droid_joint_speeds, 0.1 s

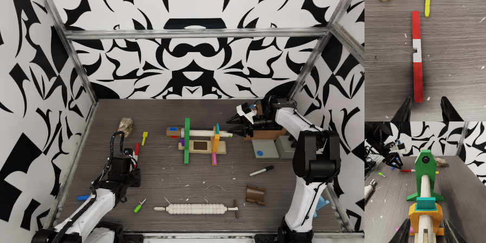R joints 0 117 91 -52 -74 -77, 410 -137 191, 4 96 -28, 100 -4 1, 42. L joints -8 59 21 -12 -4 -6, 261 270 53, 60 -5 -80, -4 -100 3, 38. Camera -126 59 882, 63 0 -78, 0 -100 0

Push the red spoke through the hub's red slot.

[0.00, 0.00, 0.00, 0.00, 0.00, 0.00, 0.53, 0.04, -0.01, -0.04, 0.04, 0.03, -0.01, 0.58]
